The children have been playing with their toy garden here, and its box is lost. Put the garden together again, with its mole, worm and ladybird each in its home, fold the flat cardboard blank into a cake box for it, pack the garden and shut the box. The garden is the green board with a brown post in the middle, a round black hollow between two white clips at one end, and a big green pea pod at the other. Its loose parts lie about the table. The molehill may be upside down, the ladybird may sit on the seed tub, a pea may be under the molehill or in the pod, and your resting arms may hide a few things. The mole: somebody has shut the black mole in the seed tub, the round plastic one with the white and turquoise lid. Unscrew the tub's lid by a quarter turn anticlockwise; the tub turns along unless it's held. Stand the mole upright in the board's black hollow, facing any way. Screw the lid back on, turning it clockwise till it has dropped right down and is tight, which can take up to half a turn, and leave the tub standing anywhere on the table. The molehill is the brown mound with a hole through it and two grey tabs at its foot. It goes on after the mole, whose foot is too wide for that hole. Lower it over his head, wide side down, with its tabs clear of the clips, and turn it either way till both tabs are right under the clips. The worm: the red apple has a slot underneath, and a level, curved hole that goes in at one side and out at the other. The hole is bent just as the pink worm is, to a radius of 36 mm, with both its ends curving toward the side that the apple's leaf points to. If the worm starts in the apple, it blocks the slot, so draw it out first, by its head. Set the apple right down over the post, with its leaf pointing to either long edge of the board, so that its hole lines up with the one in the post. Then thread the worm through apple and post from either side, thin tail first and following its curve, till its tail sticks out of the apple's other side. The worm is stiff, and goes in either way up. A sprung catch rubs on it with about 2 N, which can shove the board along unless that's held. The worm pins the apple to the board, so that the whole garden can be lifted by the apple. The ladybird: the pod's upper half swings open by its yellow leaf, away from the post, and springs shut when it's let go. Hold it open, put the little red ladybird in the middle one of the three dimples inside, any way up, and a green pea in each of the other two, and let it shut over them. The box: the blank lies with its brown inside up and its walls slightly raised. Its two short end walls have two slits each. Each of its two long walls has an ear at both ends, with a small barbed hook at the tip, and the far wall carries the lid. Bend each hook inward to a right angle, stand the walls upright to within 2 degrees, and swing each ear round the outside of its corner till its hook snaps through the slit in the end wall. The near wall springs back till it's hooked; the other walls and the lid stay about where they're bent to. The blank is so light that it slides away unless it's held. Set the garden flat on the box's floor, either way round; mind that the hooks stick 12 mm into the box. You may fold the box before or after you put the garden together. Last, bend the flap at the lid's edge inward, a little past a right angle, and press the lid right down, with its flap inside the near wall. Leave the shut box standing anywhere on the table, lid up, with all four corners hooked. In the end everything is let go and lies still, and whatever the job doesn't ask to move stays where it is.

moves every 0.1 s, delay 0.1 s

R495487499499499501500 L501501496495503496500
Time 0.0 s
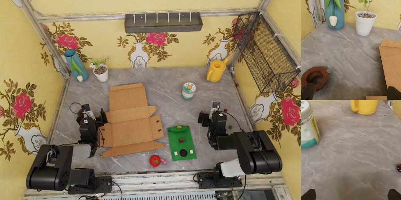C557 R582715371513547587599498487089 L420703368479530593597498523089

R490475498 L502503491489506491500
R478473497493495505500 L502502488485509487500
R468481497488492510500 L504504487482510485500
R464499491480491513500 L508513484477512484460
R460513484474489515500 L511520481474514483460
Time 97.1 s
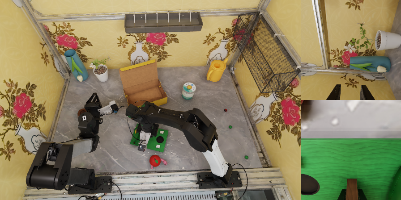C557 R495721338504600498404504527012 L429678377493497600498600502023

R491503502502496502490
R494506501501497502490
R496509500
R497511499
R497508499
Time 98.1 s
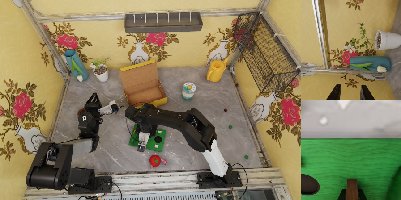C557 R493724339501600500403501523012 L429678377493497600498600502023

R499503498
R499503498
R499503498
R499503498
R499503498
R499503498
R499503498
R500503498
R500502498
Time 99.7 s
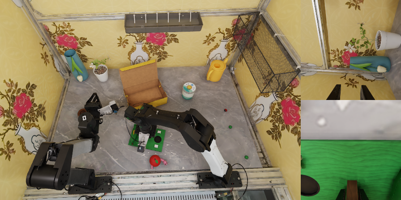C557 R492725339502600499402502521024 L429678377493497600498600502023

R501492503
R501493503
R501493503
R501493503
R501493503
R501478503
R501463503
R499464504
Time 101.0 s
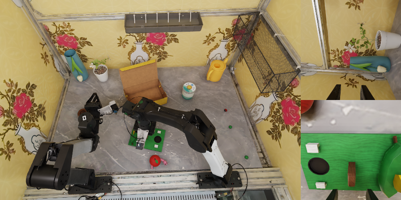C557 R492711338502600499402502522034 L429678377493497600498600502023

R517459512501503499500
R519454518501504500500
R517464515501503500500
R524473519501507499500 L511501496499502495540
R531481523500512499500 L521501493498503490540
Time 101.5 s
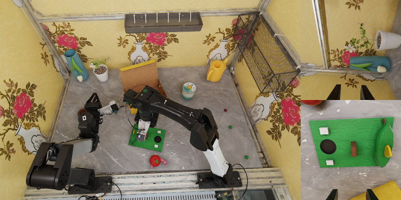C557 R495697342501600499404501527034 L429678377493498600498600502033

R531482527501514500500 L525502491497504488540
R533483533503518501500 L531501487497505483525
R532484534504519502500 L532503485496504480515
R527487528504517502500 L528505487496503482500
R528489530503519502500 L529507486495503481500
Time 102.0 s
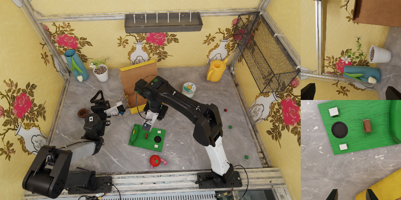C557 R506695352503600497410504544034 L442678374501500600514599500087

R530491532503520501500 L529507485494503480500
R527491529503518501500 L525505486495502481500
R529491531503519501540 L529503486495503480500
R530494532503520501540 L530503486495503479500
R527496529502518500535 L526502488495502481500
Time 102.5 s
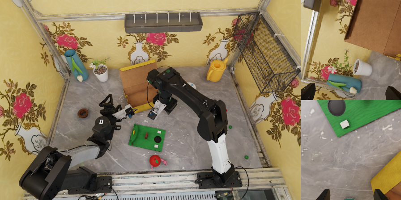C557 R517693362502600497423503564063 L455680369509505599534594492087

R529498532502519500515 L530499488496503480500
R530501533501520499508 L532498489496502478500
R527504530500518499500 L529498491497502480500
R530506531500519499500 L533501490496503480500
R532505532500520499500 L533501489496503479500
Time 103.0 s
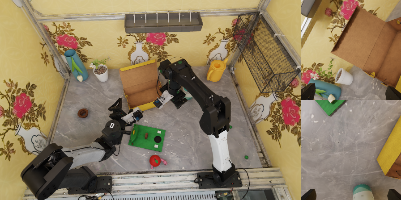C557 R529691374500600499442501581088 L470682364518508598554583483087

R529504529500518499500 L530497491497502480500
R530504530501519499500 L534495490498503478500
R531505529501520499500 L535493490498503476500
R529505527501518500500 L533493490498502478500
R531505528502519500500 L536493489498503477500
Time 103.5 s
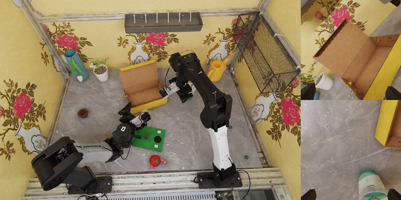C557 R538691385500600501460499592088 L483685360525509596567570476087

R533505527502519500500 L536493489498503476500
R530505525502518500500 L534495490498503478500
R531506526503518500500 L536495489497503478500
R532506526503519501500 L538494489497503477500
R531506525503518501500 L537494489498503477500
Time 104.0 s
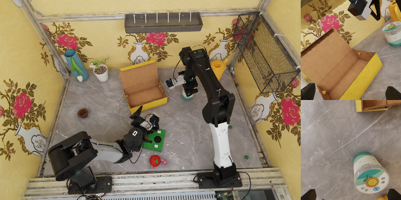C557 R548691395498600507481493598088 L498686356533507594579553468087

R531506527505519501500 L538497488497503477500
R531506527505519501500 L538498487497503477500
R529506527506518501500 L537496488497504478500
R527510529506516501500 L538496487497504477500
R524514525504513501500 L536497488497504478500
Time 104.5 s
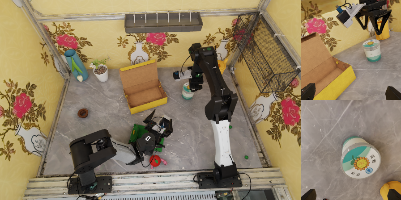C557 R558691403498599512503488599088 L515687352540502592586533461087

R520515525505511500500 L534498488497504480500
R516514521504508500500 L524498490497503485500
R512512517503506500500 L519497492498502487500
R510512514502504500500 L516497493498501488500
R510513513502503499500 L517499493498502490500
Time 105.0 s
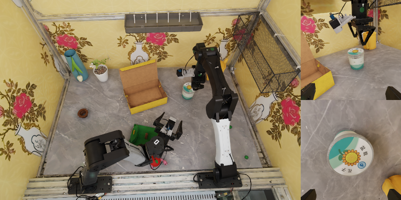C557 R562694407498599514512486598088 L527687349544497590589515457087

R509510512502503499500 L515501493498502492500
R509510511502502499500 L512501494499502493500
R509509512502502499500 L511501494499501494500
R509509512502518502500 L510502494499501494500
R509508512502533504500 L511501494499502495500
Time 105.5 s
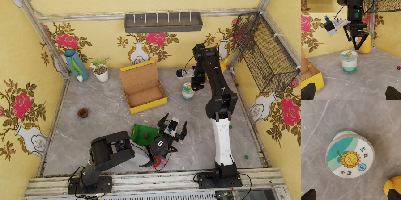C557 R562696408498599513515487598088 L532688348545494589589506455087

R509507510501545506500 L511501494499502495500
R509507510501559509500 L508502495499501496500
R509507510501569510500 L506502495499501497500
R509507510501577512500 L503502495
R509507509500581512500 L503501496
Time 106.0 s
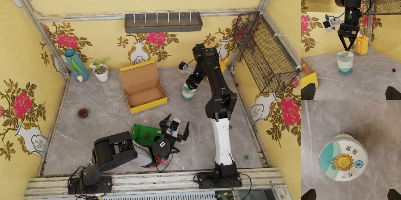C557 R562696408498599513567491574088 L534687347546493589589503454087

R509507509500583513500 L503502496
R509506510500584513500 L503501496
R509507509500584513500 L502502497
R508506509500584513500 L501501498
R509506507499585513500
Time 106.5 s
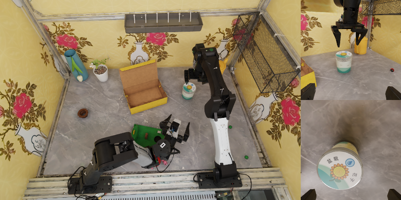C557 R562696408498599514599504487088 L534688346546493588589502454087

R509506507499585513500
R509506505498585514500
R509507503497585514500
R510508501497562510500
R510508501497539506500
